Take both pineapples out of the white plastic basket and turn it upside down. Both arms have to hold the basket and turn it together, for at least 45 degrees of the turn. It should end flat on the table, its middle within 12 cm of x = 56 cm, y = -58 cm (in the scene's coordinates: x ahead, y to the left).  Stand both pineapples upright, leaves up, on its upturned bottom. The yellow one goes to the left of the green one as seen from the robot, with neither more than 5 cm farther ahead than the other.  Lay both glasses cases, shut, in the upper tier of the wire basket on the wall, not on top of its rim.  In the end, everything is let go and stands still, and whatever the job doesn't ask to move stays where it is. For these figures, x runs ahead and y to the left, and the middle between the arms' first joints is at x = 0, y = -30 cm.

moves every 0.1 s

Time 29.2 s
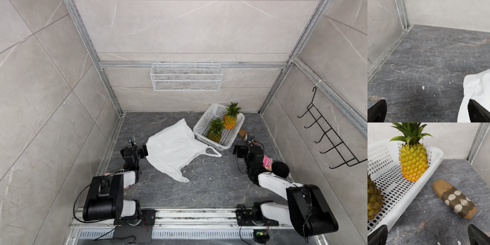C550 R592693371511534593599495490094 L427700371476539589597501526093

R500495498
R500490497
R503483499496498497500
R505477503493497495500
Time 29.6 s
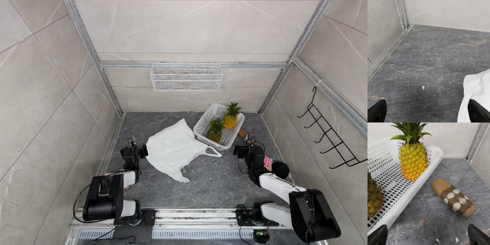C550 R592691370511536593599494491094 L427700371476539589597501526093

R511475511486493491500
R516478515480490488500
R524494517472485486490
R528511518464480486490
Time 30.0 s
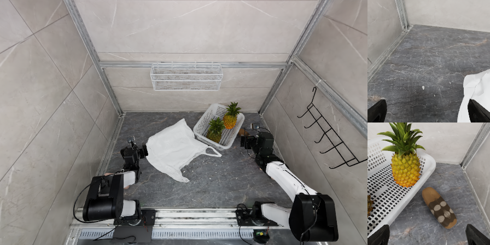C550 R599680377511544589599484496090 L427700371476539589597501526093

R534532513459475489495
R536540507459470494500
R534546499463468501500
R530548496467467506500
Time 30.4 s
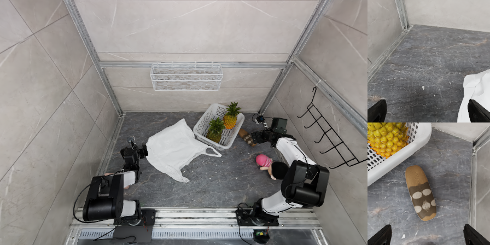C550 R617688385502574567595478521085 L427700371476539589597501526093

R519549494474470510500
R510548494480473512500
R498541495487479511500
R493532499492484510500
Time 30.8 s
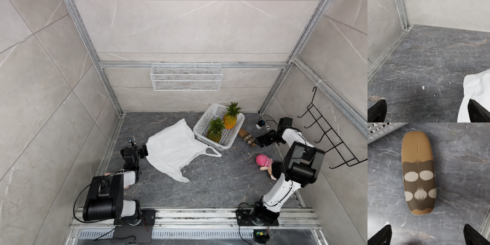C550 R626705385483587546589494545085 L427700371476539589597501526093

R490520501497490507500
R490511505499494505500
R492504504500496504500
R494502504501497504500
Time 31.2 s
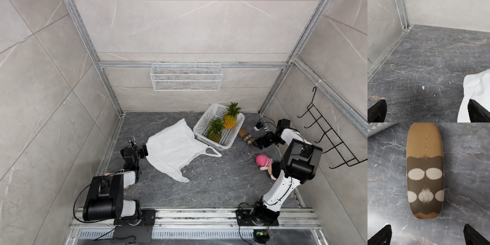C550 R625711385477588541586499551085 L427700371476539589597501526093

R495501504501498504500
R495500503501498503500
R496501503500498503500
R496501503500498503500
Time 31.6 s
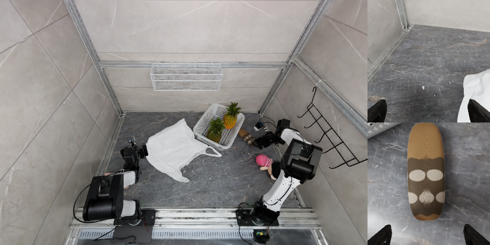C550 R625711386476588542586499551085 L427700371476539589597501526093

R496501502500499503500
R497500500
R497499499
R498499499
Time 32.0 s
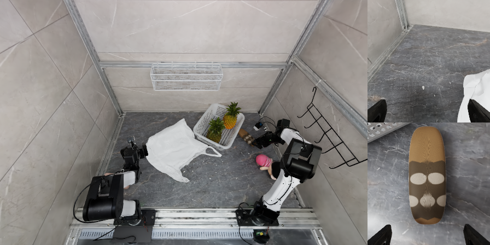C550 R624711386474587542585501552085 L427700371476539589597501526093

hold
hold
hold
R499503502500499500500
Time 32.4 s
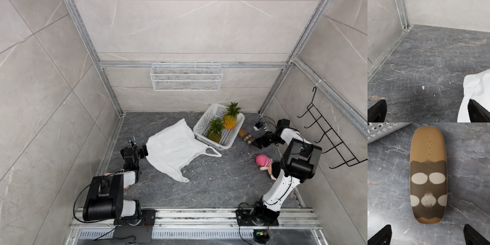C550 R624711386473587541585501552085 L427700371476539589597501526093

R499506505
R497511508
R495515510
R494517512
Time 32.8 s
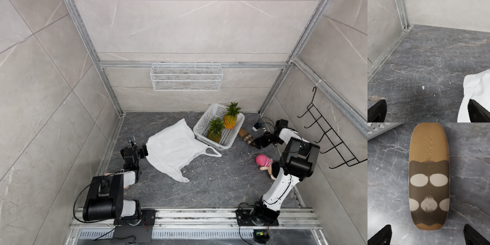C550 R623714387472587540585503553085 L427700371476539589597501526093

R494517514
R496517513
R496517511
R497516509
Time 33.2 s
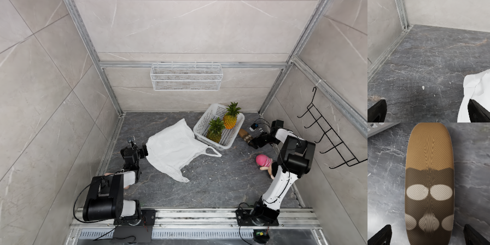C550 R621719390472587540584502554085 L427700371476539589597501526093

R498516508
R497517506
R497519505
R497517503
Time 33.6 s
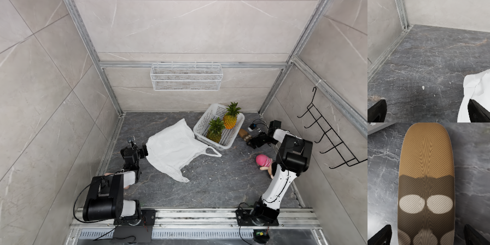C550 R620722393472587541584501554085 L427700371476539589597501526093

R498515501
R499511500
R499509499
R499508498
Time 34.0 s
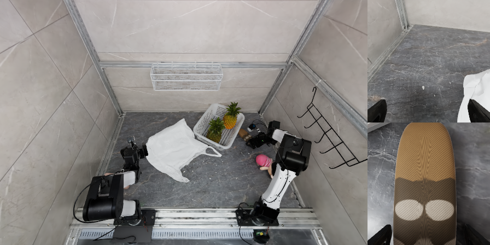C550 R620724394472586542584501554085 L427700371476539589597501526093

R499508498
R499508497
R499508497
R499507497
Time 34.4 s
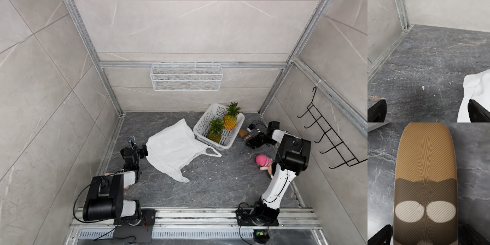C550 R620724394472586542584501554085 L427700371476539589597501526093

R500506498
R500505496
R500505495
R500505495497500500500
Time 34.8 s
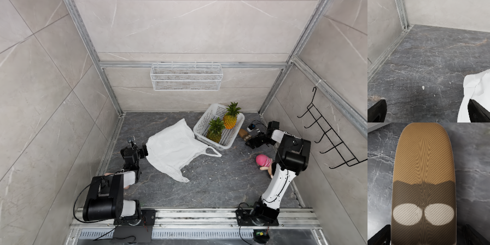C550 R620724394473586543584500554085 L427700371476539589597501526093

R500505495497500499500
R500505495497500499460 L499494500500500500488
R500505495497500499460 L499488500500500500488
R500505495497500499460 L500475501501501499488
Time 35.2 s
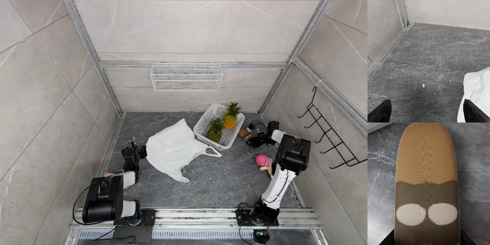C550 R619724394473586543584500554059 L427701370476540588597502526082

R501505495497500499460 L501462504503501498494
R500505495497500500460 L508454506504504493500
R500504495498500500460 L514455506503506489500
R503501495 L526460505502510481500
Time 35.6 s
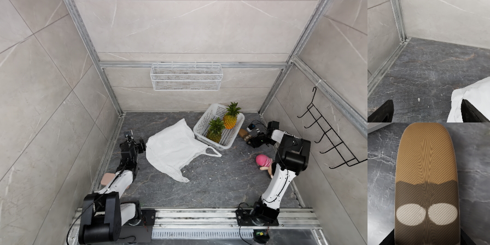C550 R619724394473586543584500554059 L429684373481534592597495522077

R505499494 L535464505502512475500
R511493491 L548471505503516468500
R516487487 L558474504504519463500
R518476481 L566477501503523460500
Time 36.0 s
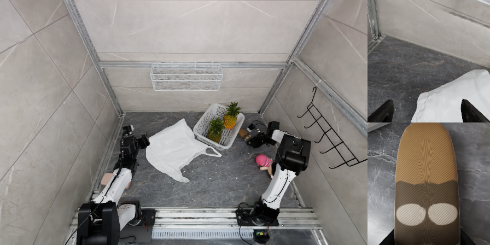C550 R620724394472586543584500554059 L439676374499533594595471511077

R521466474 L568473498502524458500
R518451467 L568469494501525458500
R513438465 L569466491500526458500
R498425467506501499490 L567467485497527459500
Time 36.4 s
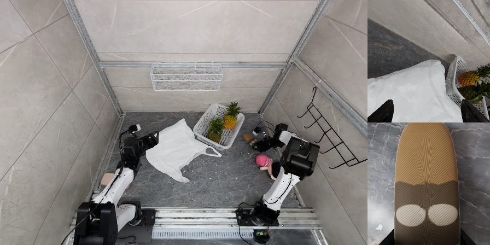C550 R625718381473590534585506552060 L461672372537528589573432491077

R488418470509502499490 L566467482495528459500
R475418469509507499490 L564472478492529462500
R467421468508512500490 L562476475490530464500
R457425470507519500490 L557480475490527469500
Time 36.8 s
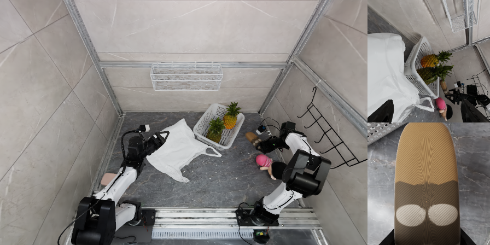C550 R620701370477590537588503547060 L477667367563518575544411484077

R452426473507524501490 L552483476490525473500
R449431476507526501490 L543488480492520479500
R449435478507528502490 L535491485493517484500
R446444479507523503490 L525492491496511489500
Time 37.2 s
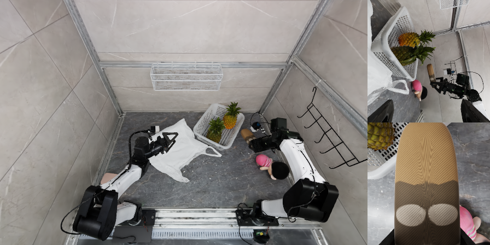C550 R601683360487590542595499532060 L491665362581509558519403488077

R444449479507518503490 L519492496499507493500
R442452481508509504490 L512491498501504495500
R440451483510501504490 L507491499502503497500
R436454488512493505490 L503490500503502498500
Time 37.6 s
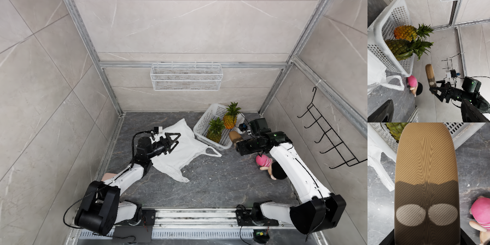C550 R577675350489592539595499531060 L495665361584507554514401491077

R433458490513487507490 L503491500503502498500
R430464498514486509490 L503491500503502498500
R429467505515487510490 L503491500503501499500
R427472518516490512490 L503492500503501499500
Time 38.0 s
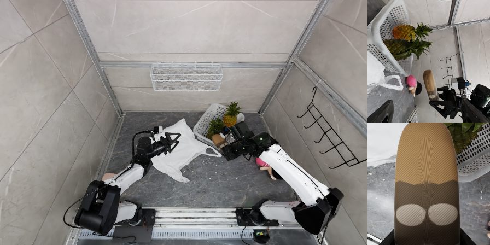C550 R555674344481591537587498549060 L496664361584506554513401491077

R424473528517493514490 L502493500
R428473537519497516490 L501494500
R430471541520500518490 L501497500
R440468541520503518490
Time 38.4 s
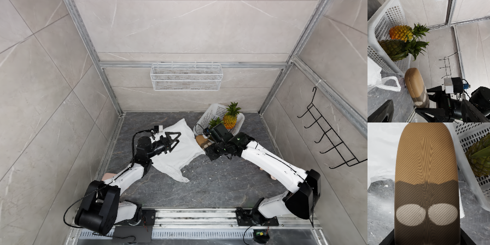C550 R536679349476589538583498556060 L496663361584504553512401488077

R446465540519504519490
R457461535518504518490
R464459531516503517490
R474457525515502516490
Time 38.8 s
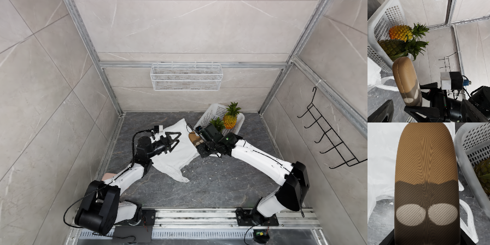C550 R527681354474586543584498555060 L496663361585504553512401488077

R479457521513502515490
R484458517512502514490
R485459515512501513490
R485460515512501513490
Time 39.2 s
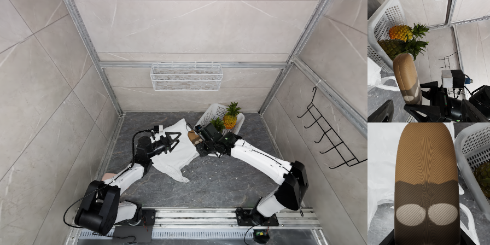C550 R525680356473585545584498554060 L496663361585504553512401488077

R485459515512501513490
R486462513511500512490
R490469510509500510490
R494478505506500507490
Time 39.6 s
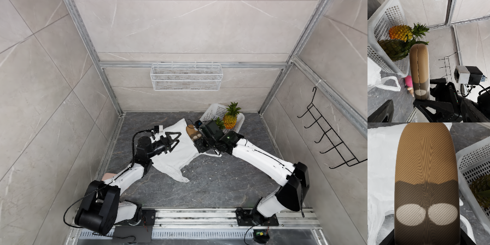C550 R522673359466579552585501553060 L496663361585504553512401488077

R497488502503500504490
R499496501
hold
R500502499
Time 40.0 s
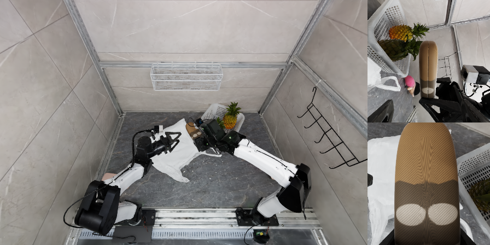C550 R521670360464576554585502553060 L496663361585504553512401488077

R500502499
R500502499
R500502499
R500502499
R500502499
R500502499
R500502499
R500502499
R501502499
R501502500
R501502500
R501502500
R501502500 L507500503
R501502500 L514500506
R501502500 L525500512501499500492
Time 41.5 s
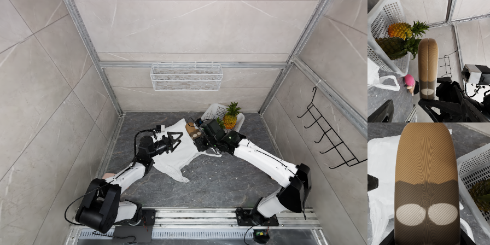C550 R521670360464576554584503553060 L499663361585505552512401488077

R501502500 L532499518501497500492
R501502500 L531497521502496500489
L526494522503495499493
L516493520504495499500
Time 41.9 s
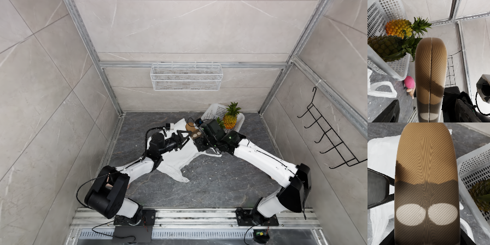C550 R521670360464576554584503553060 L511664366586507551514402490063

L510494516503496499500
L504495510503497499500
L501495506503498498500
L500496504503498499460
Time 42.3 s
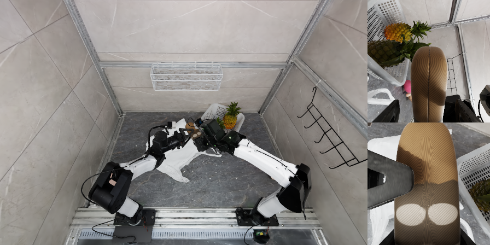C550 R521670360464576554584503553060 L513664369584506553514402489053

L500496503502499499460
L499496502502499499460
L499497502502499499467
L499497502502499499467
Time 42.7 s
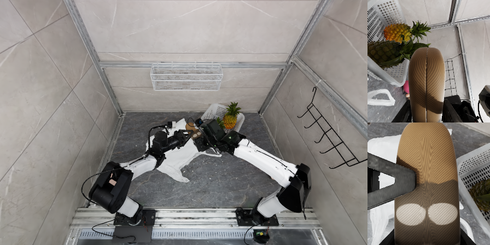C550 R521670359464576553584503553060 L513664369584506553514402489034

L499497502502499499467
R500501499500500499528 L499497502
R500501499499500500528 L499497502
R500501499499500500524 L499497502
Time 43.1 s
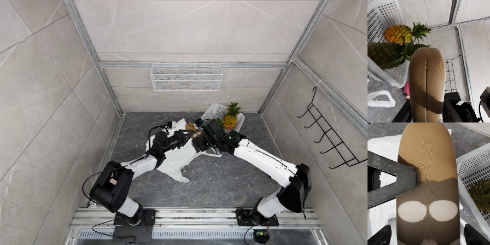C550 R522670360464576554585502553086 L513664370584506554514402489034

L500496500
L500496499
L500496498
R503499496 L500498498
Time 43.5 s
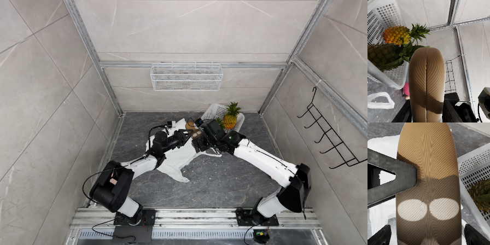C550 R522670360464576554585502553086 L513664370584505555514402488034

R505496493 L500499498
R511491487500501500500 L495498501
R517485481501501501500 L491497503
R528481482504502503500 L487492511500497499490
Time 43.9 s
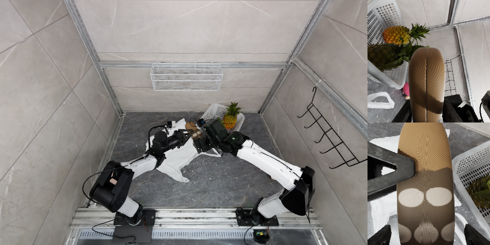C550 R524667357463575555585503553086 L512663370584505555514402488034

R536481485507503504500 L483487519501494499490
R546486496512506506507 L481478531501488498490
R552488509517508508507 L480473542501483497490
R555493522523510510500 L480470555500476495490
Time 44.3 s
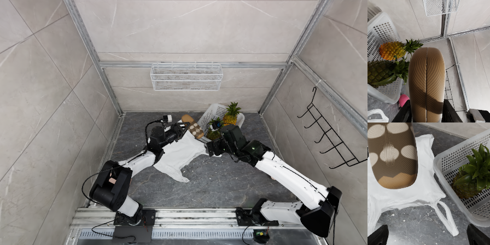C550 R541664354464567565589503546092 L508654379578498563512402483034

R554493530528509511500 L480473564498470494490
R546496533529508510500 L479473569497465493490
R537494534530506509500 L477471568497461491490
R522491530527503507500 L475470563497459489490
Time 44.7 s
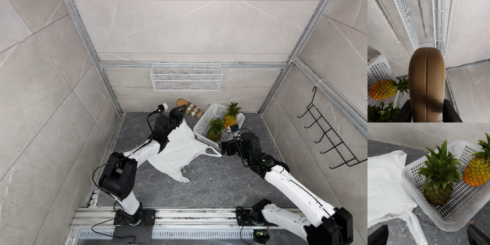C550 R558669361469552580594502535092 L503644397557492582510402483034

R515489526524501505500 L474471557498459488490
R504485521519499504500 L473477553497462488490
R499486518515499503500 L472482550496464488490
R496489512510498501500 L475490545495471491490
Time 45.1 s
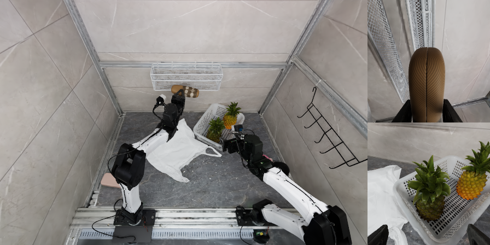C550 R561669368469536588595501533092 L497630417518482597502402482034

R497494507506499500500 L480495540495477493490
R499496504504499500500 L486503533495485496490
R500497503503499500500 L491507530494490498490
R500499502 L494512523494495499490
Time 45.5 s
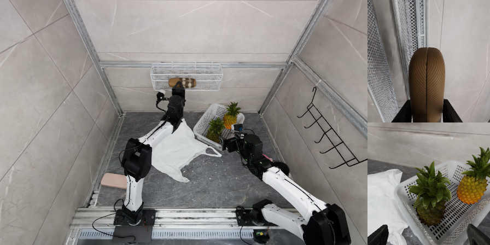C550 R561668369468534589594501533092 L494626426502481598499402481034

R500500502 L497512519494497500490
L496513513494498501490
R500502501 L495511509495498501490
L496511506495499501490
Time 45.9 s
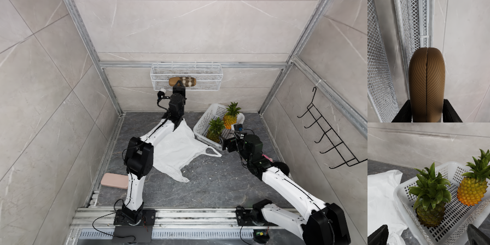C550 R561668369468532589594500534092 L494627429501483598499402483034

L496510506496499501490
L496510506496499501490
L496509505496499501490
L497508505496499500490
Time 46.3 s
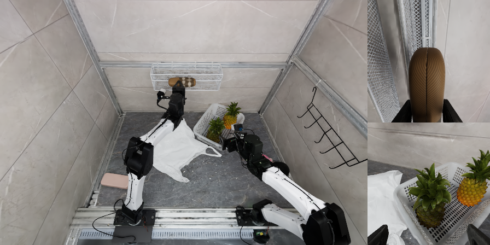C550 R561668369468532589594500534092 L493628429500484599500401484034

L499506504
L500504502
L500502500
hold
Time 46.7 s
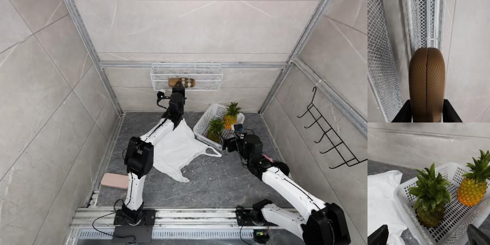C550 R561668369468532589594500534092 L493629430500487599500401487034

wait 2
L495499502
L490499504
L482499508
L477499510
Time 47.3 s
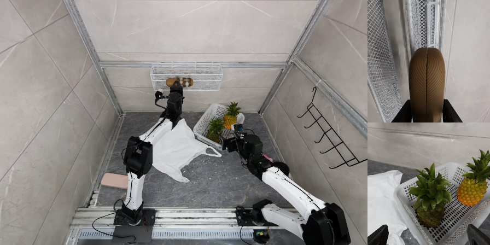C550 R561668369468532589594500534092 L489629432498487599500401487034

L476500511
L477499510501503501490
L480499509501504501490
L481499508501504501490
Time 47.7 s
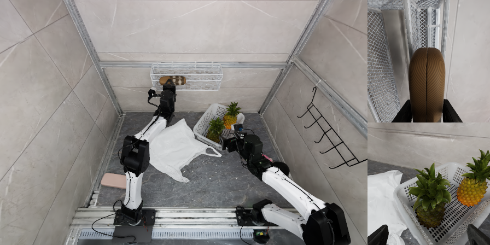C550 R561668369468532589594500534092 L479629436497487599500401487034

L485500506500504500490
L488500505500504500490
L496500505500504500490
L502499507500504500490
